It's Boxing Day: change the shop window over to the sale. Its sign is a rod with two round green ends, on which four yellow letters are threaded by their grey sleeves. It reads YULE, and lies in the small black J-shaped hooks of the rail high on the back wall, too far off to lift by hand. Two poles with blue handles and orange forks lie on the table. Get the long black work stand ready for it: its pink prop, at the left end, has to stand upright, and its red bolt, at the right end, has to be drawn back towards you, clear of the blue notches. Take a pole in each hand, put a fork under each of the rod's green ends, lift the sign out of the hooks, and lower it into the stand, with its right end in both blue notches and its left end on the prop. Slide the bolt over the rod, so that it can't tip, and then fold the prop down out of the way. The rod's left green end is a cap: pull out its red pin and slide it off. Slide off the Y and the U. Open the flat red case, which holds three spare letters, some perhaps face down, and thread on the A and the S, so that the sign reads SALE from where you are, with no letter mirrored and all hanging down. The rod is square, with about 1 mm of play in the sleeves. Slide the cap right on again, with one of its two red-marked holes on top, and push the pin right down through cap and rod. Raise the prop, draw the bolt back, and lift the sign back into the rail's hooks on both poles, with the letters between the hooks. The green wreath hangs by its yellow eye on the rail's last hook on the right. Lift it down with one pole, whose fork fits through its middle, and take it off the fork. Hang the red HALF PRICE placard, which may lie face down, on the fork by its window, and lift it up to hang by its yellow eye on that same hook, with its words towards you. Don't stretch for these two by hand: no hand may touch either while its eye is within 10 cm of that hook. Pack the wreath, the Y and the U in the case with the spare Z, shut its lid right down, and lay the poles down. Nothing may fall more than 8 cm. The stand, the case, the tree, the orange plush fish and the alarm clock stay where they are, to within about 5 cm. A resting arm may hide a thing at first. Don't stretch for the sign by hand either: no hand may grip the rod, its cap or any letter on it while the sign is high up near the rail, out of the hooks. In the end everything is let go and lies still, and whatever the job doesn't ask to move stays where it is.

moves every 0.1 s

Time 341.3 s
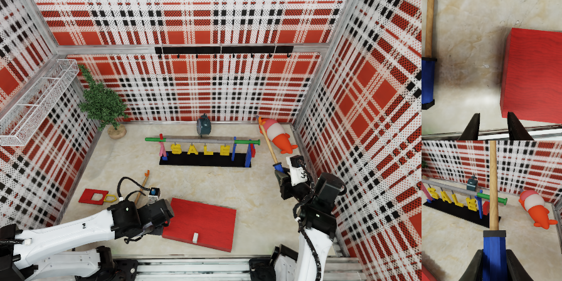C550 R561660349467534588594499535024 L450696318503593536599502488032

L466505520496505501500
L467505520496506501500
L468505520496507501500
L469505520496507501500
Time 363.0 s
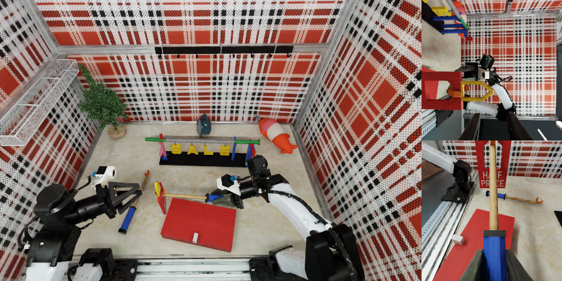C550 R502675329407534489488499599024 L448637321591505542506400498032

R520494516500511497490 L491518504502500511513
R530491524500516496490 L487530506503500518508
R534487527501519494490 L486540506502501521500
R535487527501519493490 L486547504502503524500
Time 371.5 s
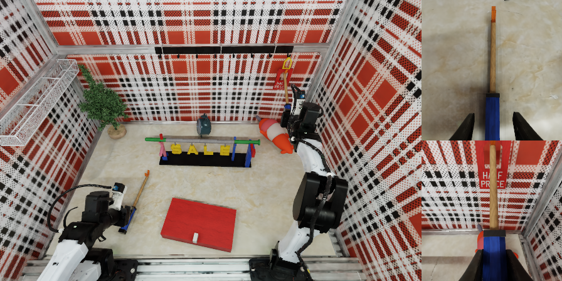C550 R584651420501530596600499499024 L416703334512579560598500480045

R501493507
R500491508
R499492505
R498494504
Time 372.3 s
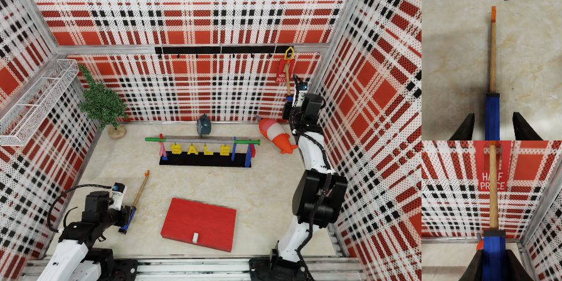C550 R584643424501527596600498499024 L416703334512579560598500480045

R497502499496500501490
R497501500497500501490
R498502500
R498503499
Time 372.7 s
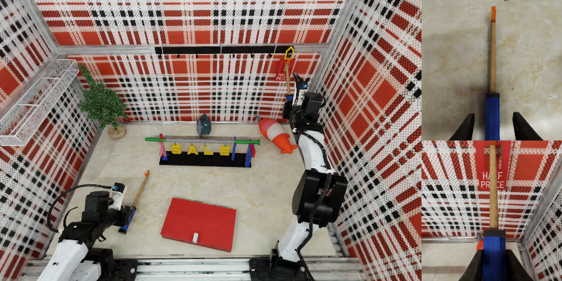C550 R584643424501528596600498499024 L416703334512579560598500480045

R498503499
R498503499
R498503499
R498503499
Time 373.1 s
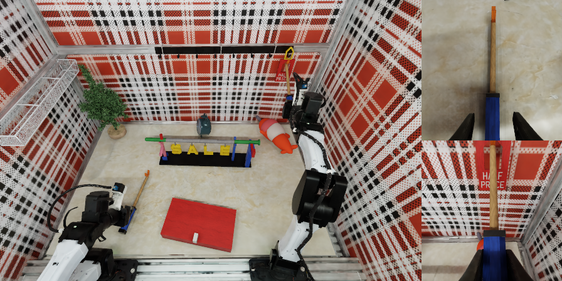C550 R584643424501528596600498499024 L416703334512579560598500480045

R498502499
R499502499
hold
hold
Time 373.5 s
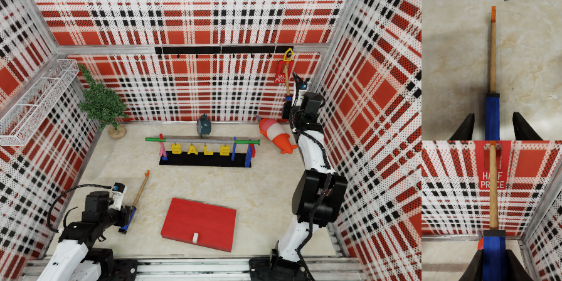C550 R584644424501530595600499499024 L416703334512579560598500480045

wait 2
R500504501
R501509502
R501514503
R502519504
R502525503
R502528503
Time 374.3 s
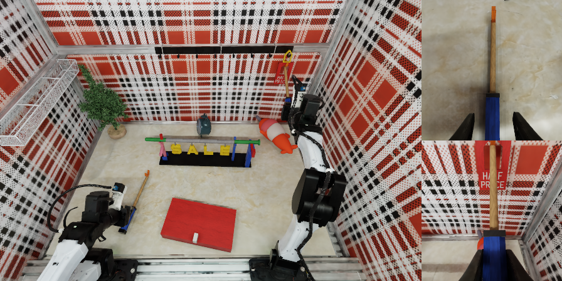C550 R584647425501530595600499499024 L416703334512579560598500480045

R502521502
R502517502
R502514501
R501516500
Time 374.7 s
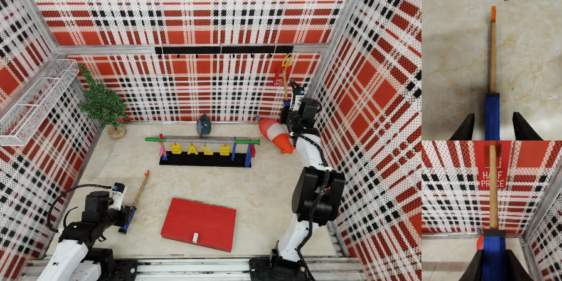C550 R584651425501530595600499499024 L416703334512579560598500480045

R501514500
R502514500
R501516500
R501520500
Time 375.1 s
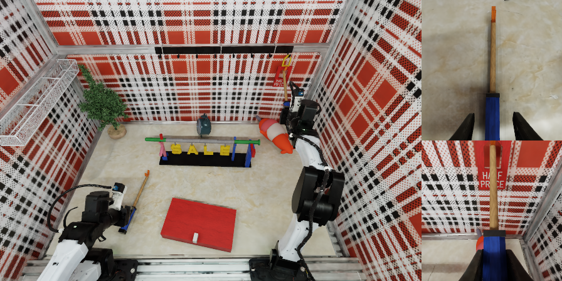C550 R584652425501528596600499499024 L416703334512579560598500480045

R501521500
R501520500
R501517499
R501515499
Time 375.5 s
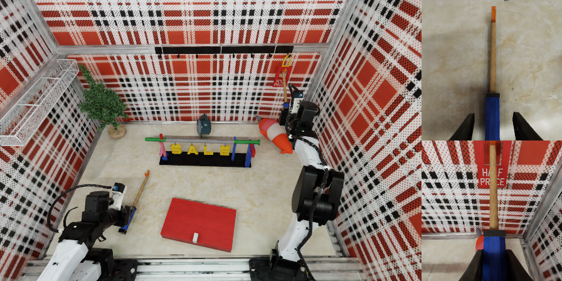C550 R584653425501528596600498499024 L416703334512579560598500480045

R501514499
R501514499
R501515499
R501513499
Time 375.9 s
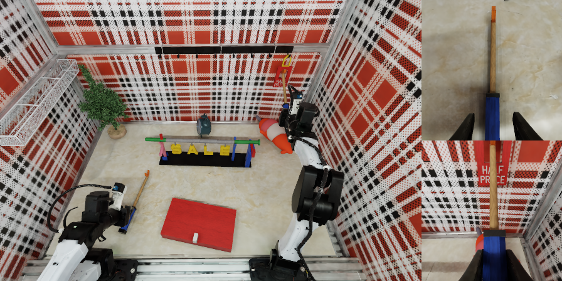C550 R584656425501529596600499499024 L416703334512579560598500480045

R501508499
R502503500
hold
hold
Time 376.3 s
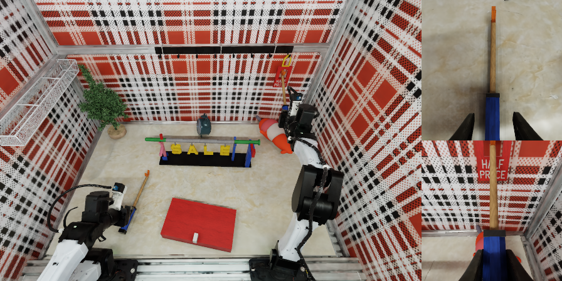C550 R584657425501529596600499499024 L416703334512579560598500480045

hold
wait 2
L499511501
L498520501
L498519501
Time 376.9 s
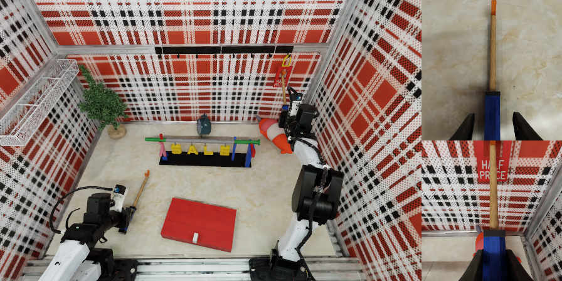C550 R584657425501529596600499499024 L416708333512581558598499480045

L499515504
L499510507504501499500
L499511507504501499500
L500509506503501500500
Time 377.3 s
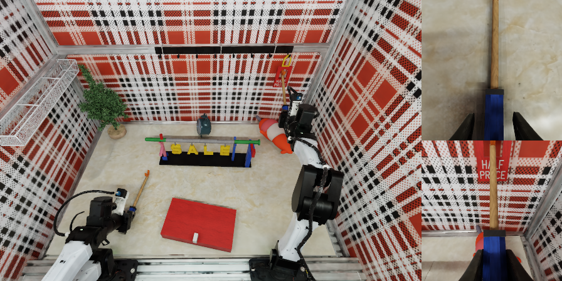C550 R584657425501529596600499499024 L416713333512581558598499481045

L501506507503502500500
L502504507503502500500
L501505506503502500500
L501506505503502500500
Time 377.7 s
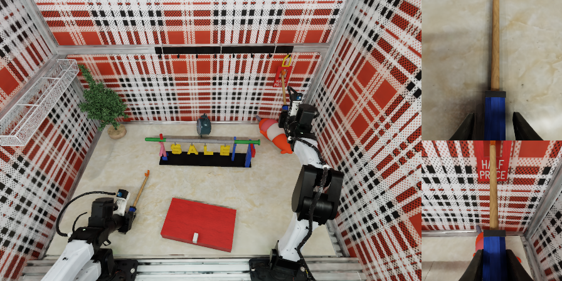C550 R584657425501529596600499499024 L416716333512581558598499480045

L501506505503502500500
L501503505503502500500
L501499505503502499500
L501497505503501499500
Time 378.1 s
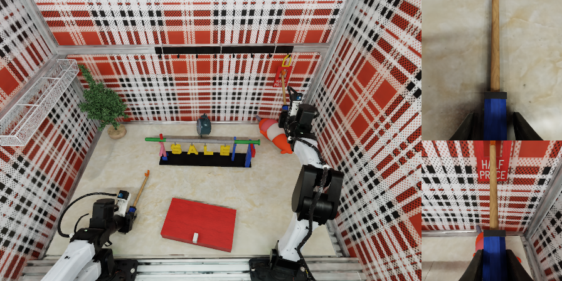C550 R584657425501529596600499499024 L416717333512580558598500480045

L501498504
L501498503
L501499503
L501499502
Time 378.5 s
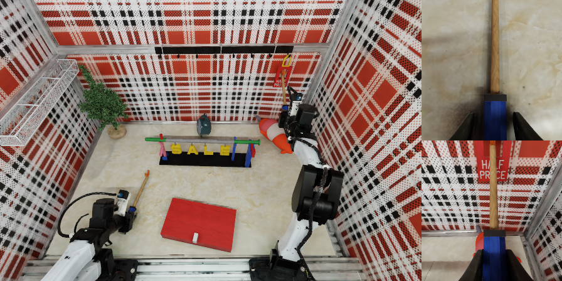C550 R584657425501529596600499499024 L416717334513579560598499480045

hold
hold
hold
L500500500499500501460
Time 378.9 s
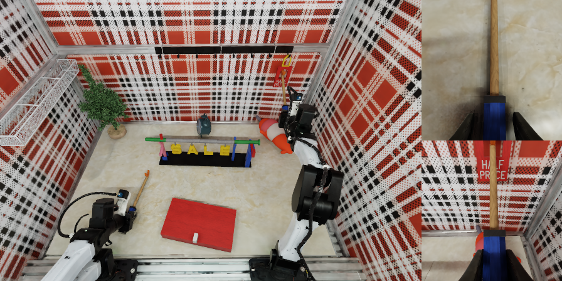C550 R584657425501529596600499499024 L416717334513579560598499479035

L500500499499500501460
L500500500500500501475
L499500500500500501478
L499500500500500501478
L499500500500500500478
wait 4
R502502495 L501486499
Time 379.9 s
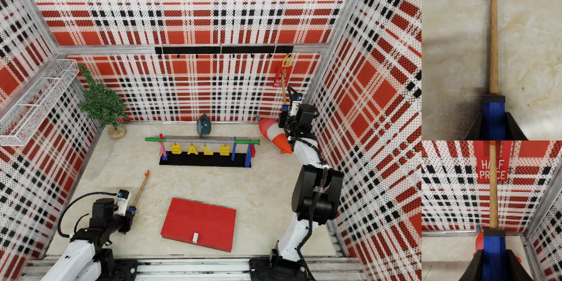C550 R584657425501529596600499499024 L416717334513579560598499479024

R504505490 L502472499500501500490
R504506484 L506459503501500500490
R503503478 L510451509
R501497478 L510460508502498499490
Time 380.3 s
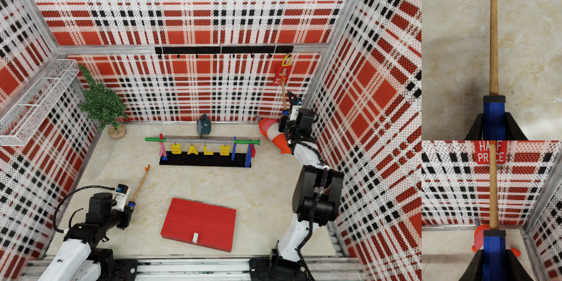C550 R585663422502533594600500498024 L419705336515578561597500476024

R499488475504499499490 L512466509502495498490
R498482472506499499490 L514469512502493498490
R499482471506499498490 L516466516504492498490
R495483468506498498490 L516460521506490497490
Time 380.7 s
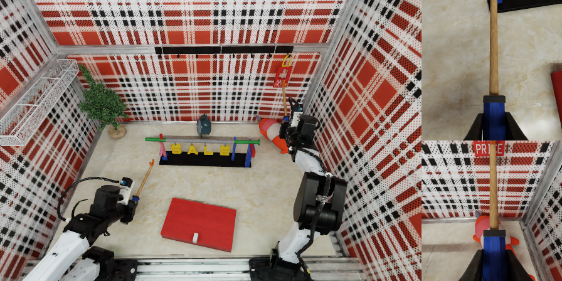C550 R585665414502535594600500498024 L424698338515578561597500476024

R491485465505498498490 L516457523508489497490
R488488464504498498490 L515459522508489497490
R482488463503498498490 L512474520508490497490
R476489463502498499490 L508490518507490497490
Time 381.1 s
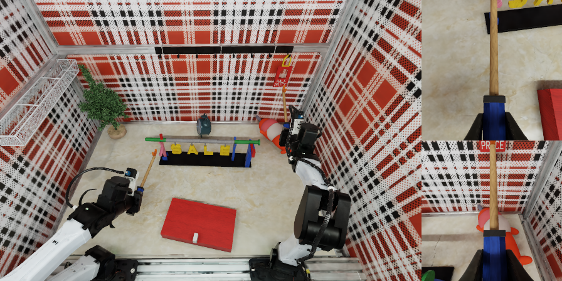C550 R582665404502535594600500498024 L430690343512576564598501480024

R473493462500499499490 L507500517506491497490
R469497461498499499490 L504508516507493496490
R470502460496500499490 L501515513506494496490
R473506459495502500490 L499519511506494497490
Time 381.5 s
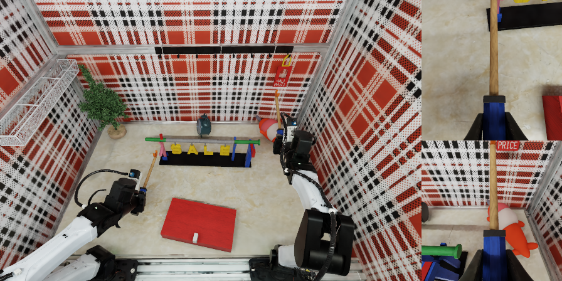C550 R572663393500536593600498501024 L431697345510576565599501483024

R474508459494502501490 L501513516506495497490
R474510459493503501490 L502505521507496496490
R475511459493503501490 L502500525508496496490
R476512458493503501490 L502495521508497496490
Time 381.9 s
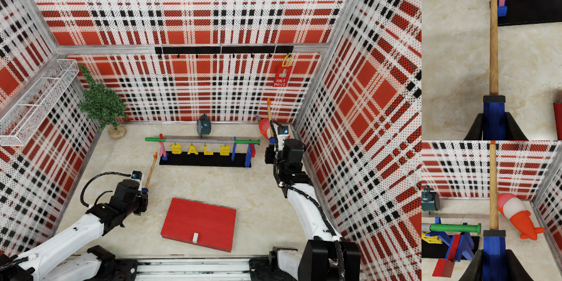C550 R562664381499540592600498502024 L431702348508575565599501486023

R477513457493504501490 L503493514506498496490
R478514457492504501490 L503491509505499497490
R479515458492504501490 L502492507505499497490
R481516458492505501490 L502493506504499497490
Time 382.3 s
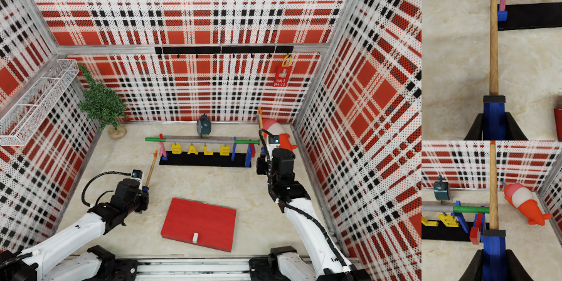C550 R552665370498544590600499503024 L431702350508574567599501487023

R482518457491506501490 L502493506504499498490
R482518457491506500490 L501494504503499498490
R484518457491506500490 L501496503
R486519458491507500490 L500497502
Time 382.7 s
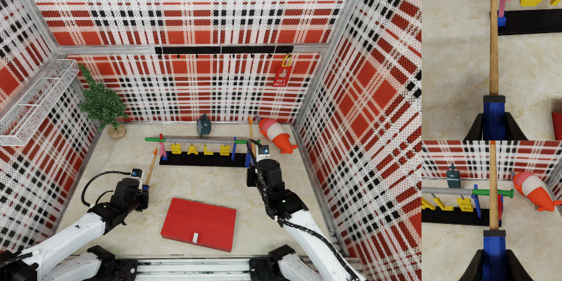C550 R542666359496549587600500505024 L431701351509572569599500487023

R488521458491508499490 L500498501
R489522458492509499490
R491520460493509499490
R500528471495510499490
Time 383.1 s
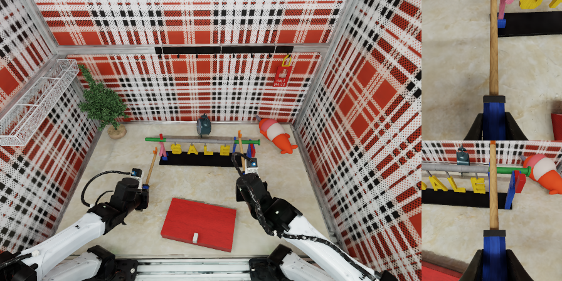C550 R531672346494556582600501506024 L431700351509571569599499487023

R507537481497510499490
R512535490498510498490
R512537495500508498490
R508534500503506500490
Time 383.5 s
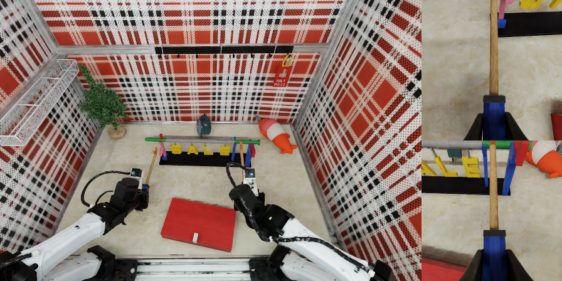C550 R533684342501560580600499500024 L431700351509571569599499487024

R507530502503505500490
R505527503503504501490
R502520505505503502490
R502521504505503502490
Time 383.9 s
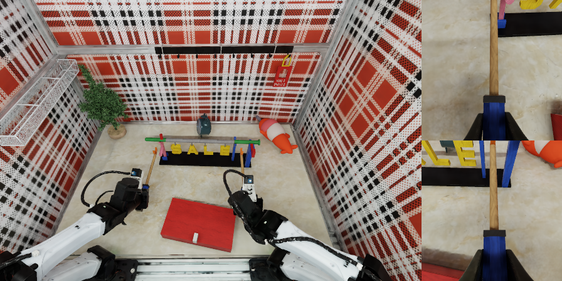C550 R533694342502561580600498499024 L431700351509571569599499488024

R503520503504503501490
R503511503504503501490
R504506506504503501490
R505505508504503501490
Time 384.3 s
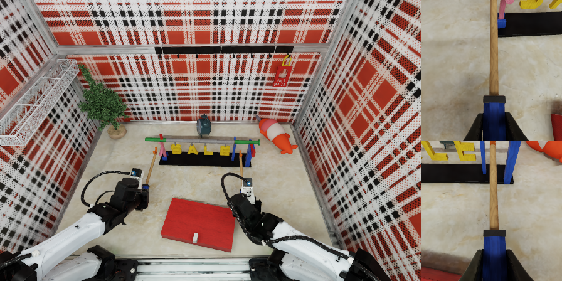C550 R532698343501560580600500499024 L431700351509571569599499488024

R506508508503502500490
R506509507
R504509506
R503508506
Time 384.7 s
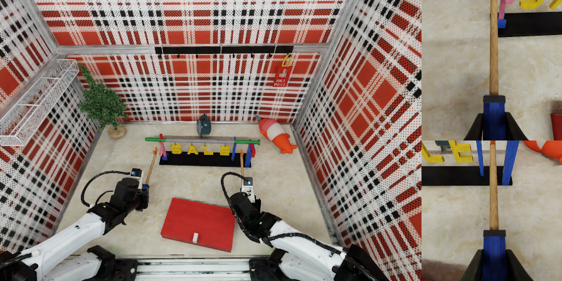C550 R533700345502558581600500497024 L431700351509571569599499488024

R503508505
R503506502
R503504500
R504504499
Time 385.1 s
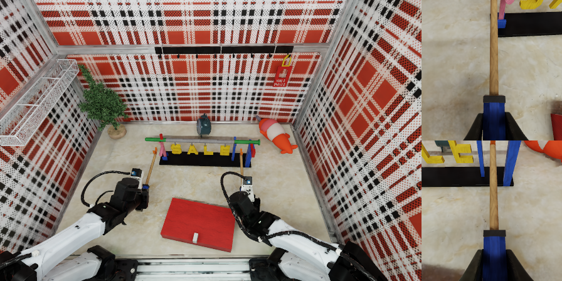C550 R533700347502558582600500498024 L431700351509571569599499488024

R504504498
R505505498
R504503498
R503501499
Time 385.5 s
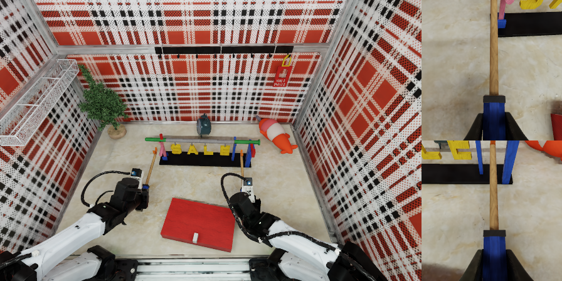C550 R534702346502558581600499498024 L431700351509571569599499488024

hold
hold
hold
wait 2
R501500507 L500500506
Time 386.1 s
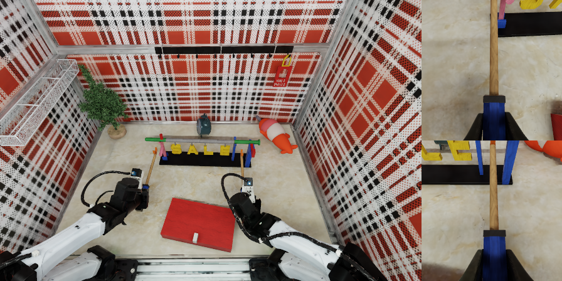C550 R534702346502558582600499498024 L431700351509571569599499488024

R501499513 L500500513
R500500512 L500500513
R495499513 L503495517503501499490
R493495514 L506489520505502498490
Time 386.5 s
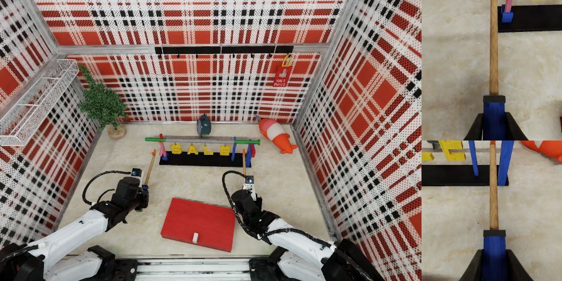C550 R536703349505559581600498496024 L430703353507574567599500490024

R493495515 L507488521505502498490
R492492513502498502490 L507488518505502498490
R490490514502498503490 L507489517505503498490
R491490514502498503490 L506490516504503498490
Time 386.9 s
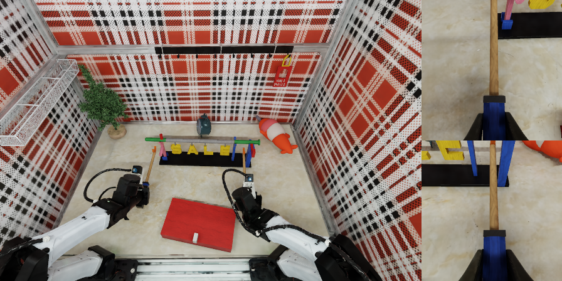C550 R536704351505559581600497496024 L430703356507572569600500490024

R492490515502499502490 L506491518504503499490
R492491515502498502490 L506490518504503499490
R491491513502498502490 L507490516504503498490
R492491511502498503490 L506490513504502498490
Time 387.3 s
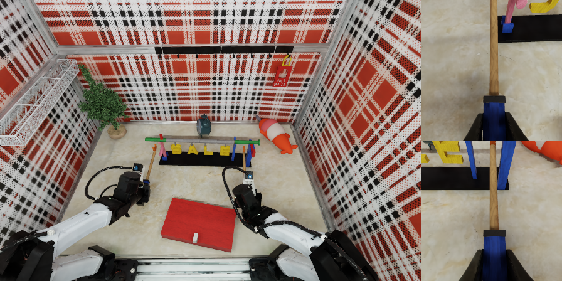C550 R537704353505559581600497496024 L430703358507572569600500490024

R491491508502498503490 L506491510503502498490
R492492507502499502490 L506491509503502499490
R492492507 L505492509503502499490
R492492506 L505492508503502499490
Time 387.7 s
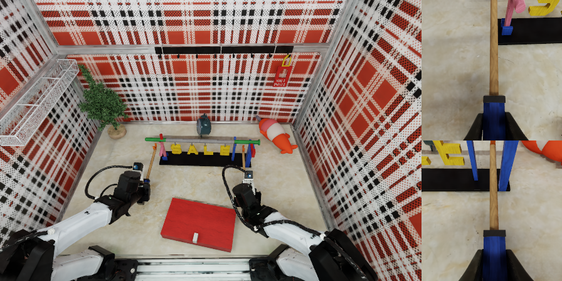C550 R536703354505559581600498496024 L430702359507572570600500490024

R493493505 L505493507502502499490
R496496503 L503495505
R498499501 L502498503
hold
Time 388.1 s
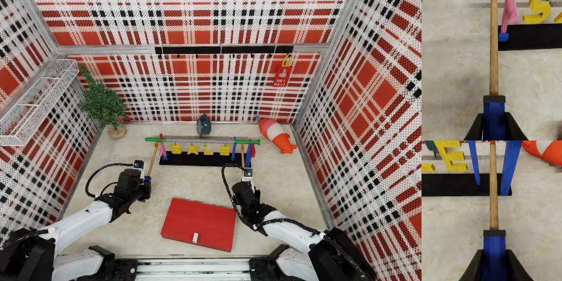C550 R535702356504557582600499496024 L432700361509570571599499488024

hold
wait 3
R500493499 L499492499
R500485499 L499484499
R500480499 L499479499
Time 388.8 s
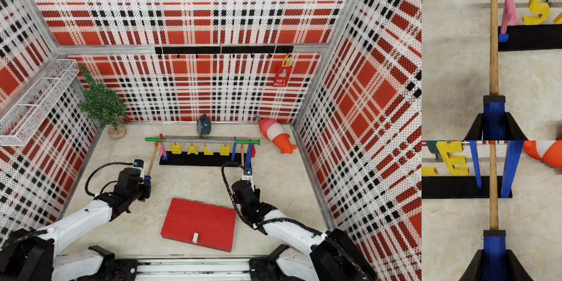C550 R534699356503557582600500496024 L432698362509570571599499488024

R501479497 L499477498
R503482496 L499479495
R503482495 L498480495
R503478496 L498476495
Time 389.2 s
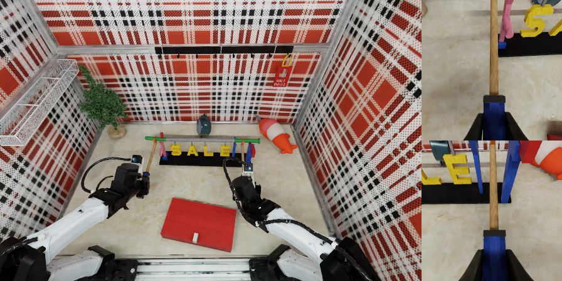C550 R534693356503557582600500497024 L432692362509570571599499488024

R503475497 L499473497
R503472497 L499470497
R503472497 L499469497
R503481497 L499478497
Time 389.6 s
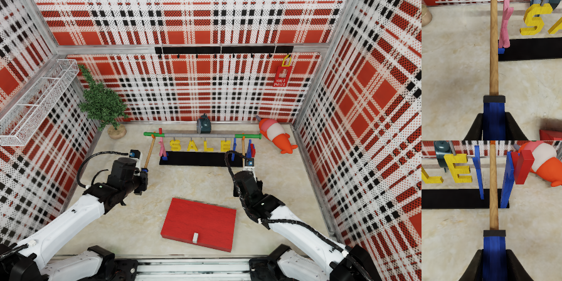C550 R534684356503557582600499497024 L432684362509570570599499488024

R503489497 L499486497
R503497497 L499494496
R503497498 L499495497
R503495499 L499493499
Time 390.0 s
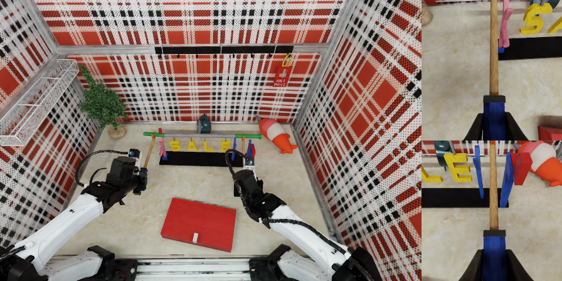C550 R534684356503559581600499497024 L432683361509572569599500488024

R503494500 L499492500
R502494500 L500492500
R502495501 L500493501
R502497501 L500496501
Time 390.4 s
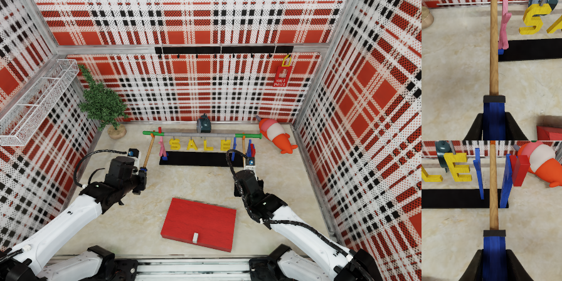C550 R534683355503558581600499497024 L432681361509571570599499488024

R502498501
R501498501
R501498501
hold
